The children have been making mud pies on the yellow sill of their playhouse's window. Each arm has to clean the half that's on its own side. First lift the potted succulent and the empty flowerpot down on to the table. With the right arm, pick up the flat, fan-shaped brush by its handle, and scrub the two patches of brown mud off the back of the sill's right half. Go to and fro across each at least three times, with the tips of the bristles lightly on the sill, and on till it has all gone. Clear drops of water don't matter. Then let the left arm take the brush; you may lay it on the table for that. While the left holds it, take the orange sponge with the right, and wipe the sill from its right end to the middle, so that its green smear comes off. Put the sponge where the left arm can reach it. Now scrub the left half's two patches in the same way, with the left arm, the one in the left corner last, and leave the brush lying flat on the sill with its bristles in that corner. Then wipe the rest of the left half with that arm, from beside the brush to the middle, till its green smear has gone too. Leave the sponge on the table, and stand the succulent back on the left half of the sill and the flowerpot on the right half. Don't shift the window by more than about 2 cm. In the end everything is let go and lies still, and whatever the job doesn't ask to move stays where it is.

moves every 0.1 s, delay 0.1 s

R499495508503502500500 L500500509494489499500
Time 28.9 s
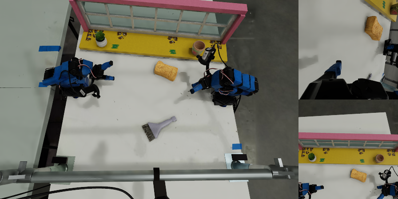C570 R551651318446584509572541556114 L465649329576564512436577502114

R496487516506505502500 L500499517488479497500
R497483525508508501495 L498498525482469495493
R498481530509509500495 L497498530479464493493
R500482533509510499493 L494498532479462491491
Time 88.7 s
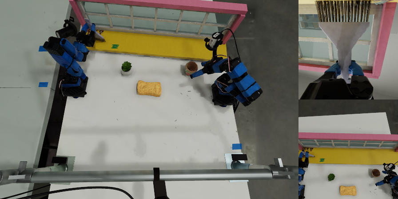C570 R561647341466582546580500560091 L439632383521490597598503479019

L463499504501483499490
L495498504501498500490
L528499504500512500490
L541500505500518500490
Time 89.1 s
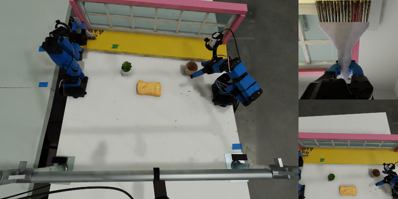C570 R561647341466582546580500560091 L430632385508490599600503493019

L543500504500518500490
L509499505500503499490
L476499505500490499490
L464499507501484500490
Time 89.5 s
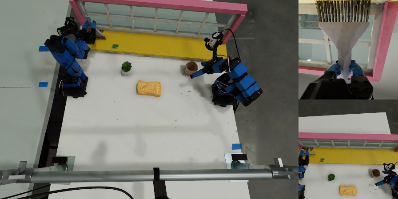C570 R561647341466582546580500560091 L439632387521490597598503480019

L463499507501484500490
L495500503500498500490
L527500500500511500490
L540500499500517500490
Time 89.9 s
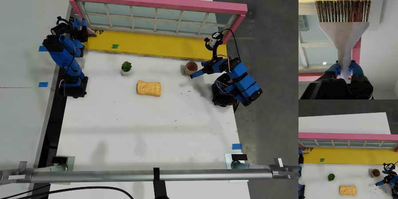C570 R561647341466582546580500560091 L431632389508489599600503493019

L543500498500518500490
L509499500500504500490
L477497502501490499490
L464497504501485499490
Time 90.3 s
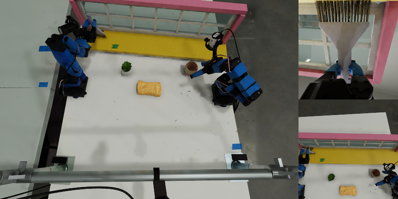C570 R561647341466582546580500560091 L439632389520489597598503480019

L463498504501484500490
L496499501500498500490
L528500499500512500490
L541500498500517500490
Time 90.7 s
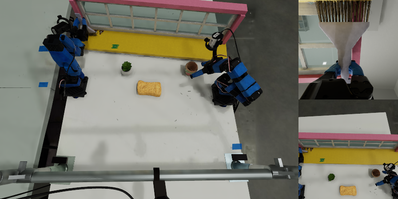C570 R561647341466582546580500560091 L431632390507489599600503493019

L543500497500518500490
L509499499500504499490
L476497501501490499490
L464497502501485499490
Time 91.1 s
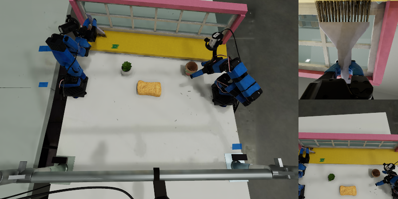C570 R561647341466582546580500560091 L439632390520489597598503480019

L463498502501485500490
L497499502500499500490
L529500503500512500490
L543500503500517500490
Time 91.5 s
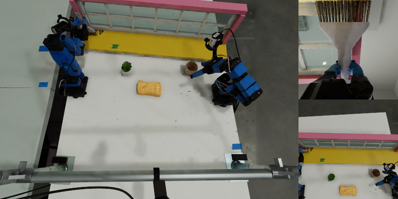C570 R561647341466582546580500560091 L431632391508489599600503493019

L544500503500517500490
L517500506500506500490
L490500508500496500490
L480500509500492500490
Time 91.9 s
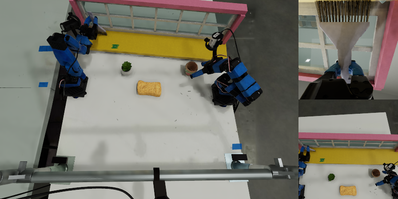C570 R561647341466582546580500560091 L441632393522489597598503478019

L478500510500491500490
L500500503499500500490
L519499496500508500490
L529499493500511499490
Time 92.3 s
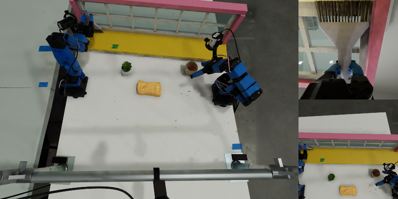C570 R561647341466582546580500560091 L437632396515489598599503485019

L531500492500512500490
L506499497500503500490
L484499502500494500490
L475499505500490500490
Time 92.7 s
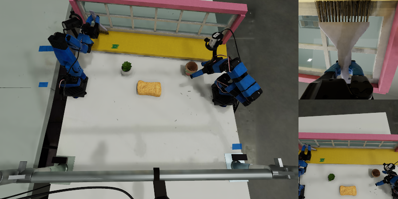C570 R561647341466582546580500560091 L443632394524489597597503477019

L472500506500489500490
L484494495499494503490
L493489485497498506490
L496492476490499518490
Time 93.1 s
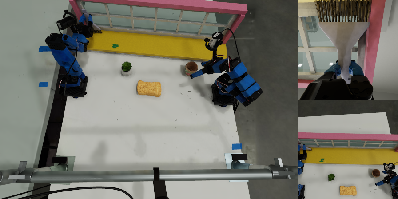C570 R561647341466582546580500560091 L435632394513493599599506487019

L495493472485500529490
L495495473482502536490
L497497480488503527490
L496499478485506532490
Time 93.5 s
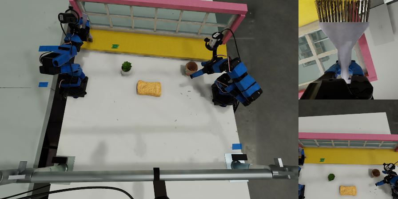C570 R561647341466582546580500560091 L433631385512520597590539481019

L496503479481512542490
L497502481482517544490
L498499486485522541490
L498503489484526540490
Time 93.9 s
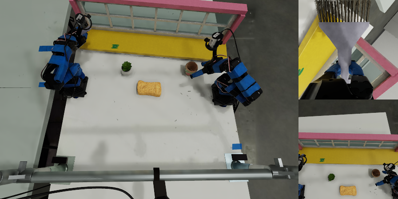C570 R561647341466582546580500560091 L431636376507556582546571447019

L498504490483529537490
L498504489482532534490
L498504489481535531490
L498504490481537527490
